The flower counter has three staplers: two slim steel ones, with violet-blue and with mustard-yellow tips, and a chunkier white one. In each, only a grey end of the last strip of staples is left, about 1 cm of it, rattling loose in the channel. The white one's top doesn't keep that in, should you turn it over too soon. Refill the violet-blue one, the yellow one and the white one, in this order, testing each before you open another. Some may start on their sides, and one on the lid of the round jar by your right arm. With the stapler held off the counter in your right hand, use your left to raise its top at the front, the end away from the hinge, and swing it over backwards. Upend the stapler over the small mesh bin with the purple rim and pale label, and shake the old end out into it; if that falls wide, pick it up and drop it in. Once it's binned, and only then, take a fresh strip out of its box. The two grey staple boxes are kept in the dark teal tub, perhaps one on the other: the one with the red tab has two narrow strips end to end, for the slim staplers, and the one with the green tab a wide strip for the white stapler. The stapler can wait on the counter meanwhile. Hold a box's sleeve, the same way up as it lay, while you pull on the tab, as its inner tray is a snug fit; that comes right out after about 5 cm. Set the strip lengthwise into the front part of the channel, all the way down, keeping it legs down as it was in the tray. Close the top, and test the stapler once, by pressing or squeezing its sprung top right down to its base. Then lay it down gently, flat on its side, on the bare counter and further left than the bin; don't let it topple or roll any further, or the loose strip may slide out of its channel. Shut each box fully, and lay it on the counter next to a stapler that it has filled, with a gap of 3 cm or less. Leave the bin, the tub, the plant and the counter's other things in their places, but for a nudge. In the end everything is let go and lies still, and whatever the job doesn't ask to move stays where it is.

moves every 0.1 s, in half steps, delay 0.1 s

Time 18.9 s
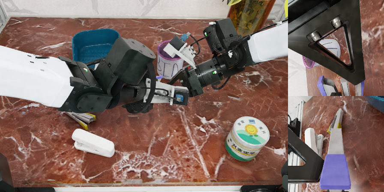C549 R512616358411545488518558579017 L508607362549556567491580440000

R493492489497496505490 L439462538
R493492487497494505490 L429472530500502506500
R493492487500494506490 L422488520500502506500
R495492489499494504490 L420500512498504507500
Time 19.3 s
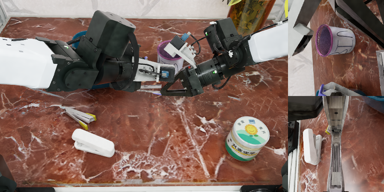C549 R512616358411544488518559579017 L501601369548555568493580441000

R496494491501494504490 L419522498498504507500
R498496492 L418540488496504509500
R497496495 L423556474494504510500
R498494499 L433562470496504507500
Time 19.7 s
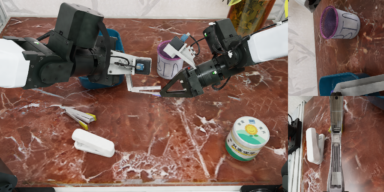C549 R512616357411544486517560578017 L488600371548554569493581442000

R498494500 L454552474496504507500
R499494502 L475540482495504505500
R499494502 L491526488495504505500
R499494504 L488510470495502505500
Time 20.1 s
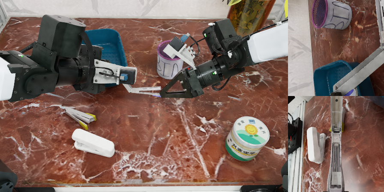C549 R512616356411544485516560578017 L482604369548554569492581442000

R499494502 L484498452495502505500
R499496502 L480486437495500505500
R501502506 L478486429493500506500
R508508515500508494490 L481506447489498507500
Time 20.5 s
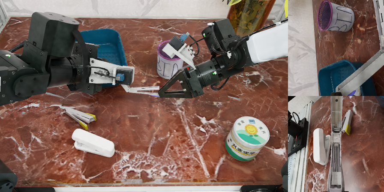C549 R510614355410539482510559580017 L481599364551552569492583444000

R508510515498510492490 L482524468487496507500
R508510515498510492490 L485532483488494509500
R507510513498510492490 L488528486489496507500
R506510509498508492490 L491524488491496504500
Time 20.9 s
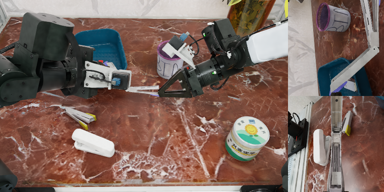C549 R510614355410540483511559580017 L480598360550553568491582443000

R506508507499506494490 L493520489493496504500
R505506503 L496516491495498503500
R504502501 L496514493
L495510495
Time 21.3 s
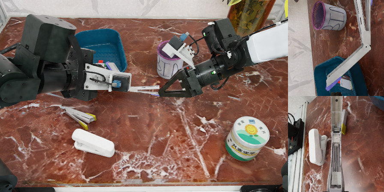C549 R511615356411542485515559579017 L479600359548556568490580441000

L497508497
hold
hold
L500496500
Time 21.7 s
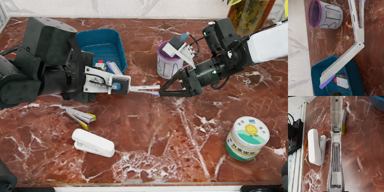C549 R511615356411542485515559579017 L479601359547557567490579440000

L500496500
hold
hold
hold
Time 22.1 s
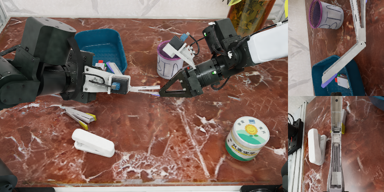C549 R511615356411542485515559579017 L479601358548557567490579440000

R507490527494506508490 L497506511493488496514
R514480554487514514490 L493512520487476491506
R512478557487516516490 L493512522487476491500
R507474568485516520490 L493510529485470489500
R504470573481516523490 L492502535486464485506
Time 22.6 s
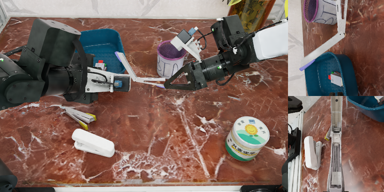C549 R515614363408539492520563575017 L478604360543560567496576435003

R500472566483514521490 L494496534488468486506
R504468575483516523490 L493492539488466484509
R505464577484518525490 L490492542487462483507
R503470567485514522490 L489492538488466484500
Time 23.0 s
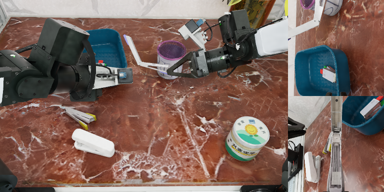C549 R517610374404529499522572566017 L477607363535564568511569429013

R507468577485516522490 L487498538486464485507
R506462583484516525490 L486500541484462485506
R504466573487514522490 L489498538486468487500
R507466579487516522490 L487502538486464487507
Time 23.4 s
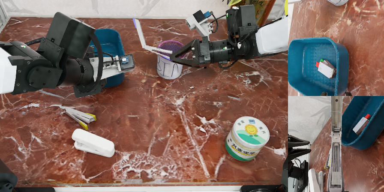C549 R520607385403521508522579557017 L475609368528568568527562426019

R508462582485518524490 L485504539484462485507
R506468573489514521490 L486502536487466489500
R503476553495510514490 L483504539484464487506
R497480530500504508490 L483508539482460486506
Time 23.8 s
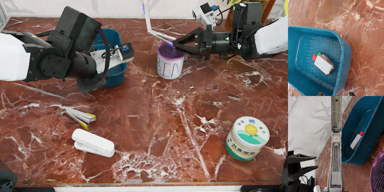C549 R521604393402514515520585549017 L474611371522572566540555427027

R492486518458506513490 L481512546480454485510
R494490516414512518490 L481514548477452483507
R493494514378516522490 L478516545475450484510
R493496514358518525490 L478516543475450484506
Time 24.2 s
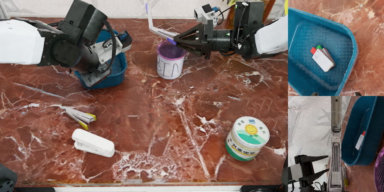C549 R522603394402513516515597518017 L472614378513578561561543433040

R493496514348520528490 L479518538475450484507
R493496514344520529490 L480522536473450484500
R493496514387514520490 L482524533473450484500
R495498514431508513490 L483524531473450484500
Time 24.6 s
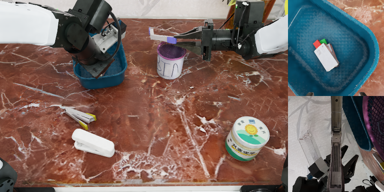C549 R522602394402513517504589455017 L470616384506583555576532444047

R495486514467504508490 L484524525471452485500
R495472512484502504490 L485524520471452483500
R493488512 L486526518471452483500
R493502512 L485528514469452483500
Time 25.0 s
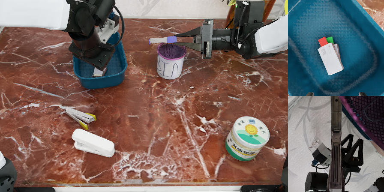C549 R522602395402513517499576435017 L468619390500589545591518463047

R495504512 L488528509469452483500
R495504512 L489528507467452484500
R495504512552494493490 L490528501467452484500
R494504510596488486490 L491528498467452484500
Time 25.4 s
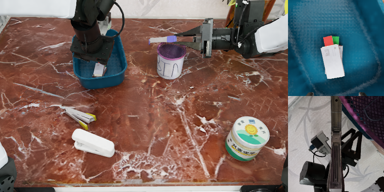C549 R522602395402513517499577436017 L468622392499593536598508481047

R494504510635482480490 L492522492474466488500
R497504511655480477490 L493516489480478495500
R497504511667480475490 L495510489487488497500
R494504510671478475490 L496508493490494501500
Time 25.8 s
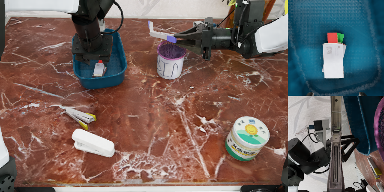C549 R521601395402512517511599495017 L467624392500596527600501497047

R495502505636484468490 L495508495492496500500
R497498503600494464490 L495508497492498502500
R500496500568500458490 L496508499494498501500
R500484500555502455490 L496506499
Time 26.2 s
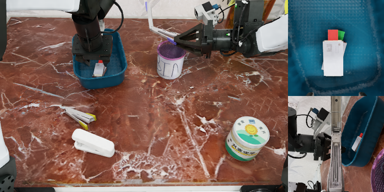C549 R522603394403516518522587543017 L467625392500597525600501498047

R496486501546500451490 L496502499
R496496499537498449490
R499504496530494449490
R502508493526492448490
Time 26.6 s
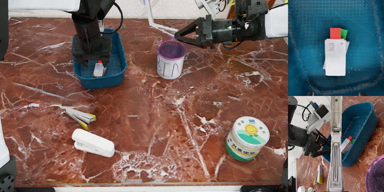C549 R522599393409534522540567562017 L467625391499597523600501499047

R504504491526486448490
R503500489524484449490
R503498489524480449490
R503498487522476449490
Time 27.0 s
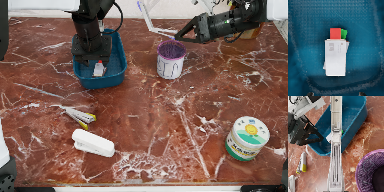C549 R523599392417552521549550571017 L467625391499597523600501499047

R505500486518474450490
R505502486516472450490
R507512486513470451490
R507524486506468451490
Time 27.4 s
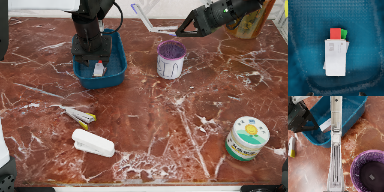C549 R523594391427565519548530582017 L467625391499597523600501499047

R507530486501476463490
R505530488498484474490
R503528489496490484490
R500520498498494490490
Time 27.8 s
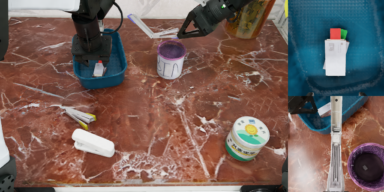C549 R525596389435575513544523587017 L467625391499597523600501499047

R495516503499496494490
R493514506499496494490
R493510504
R494506501
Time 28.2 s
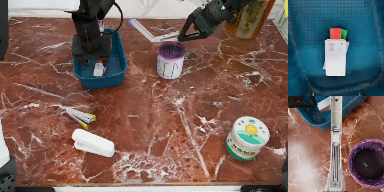C549 R524598389436576511543523587017 L467625391499597523600501499047

R498500500
hold
hold
hold
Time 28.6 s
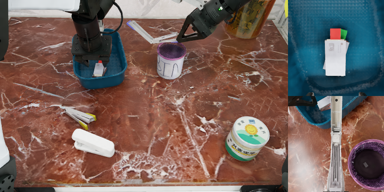C549 R524598389437577511542523588017 L467625391499597523600501499047

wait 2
L500520508510502499500
L498538517520502499500
L497556519516502500500
L495554520513502503500
